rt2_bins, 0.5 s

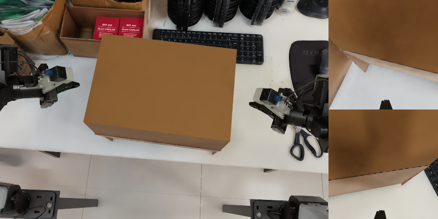R 274 -254 160, 36 75 -55, 93 -33 16, 0. L 312 224 154, 28 -78 -55, -96 -25 -14, 0. Camera 20 -34 914, 29 2 -96, 4 -100 -1

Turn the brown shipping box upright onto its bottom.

0 129 139 121 132 113 162 255 128 117 122 123 111 92 255
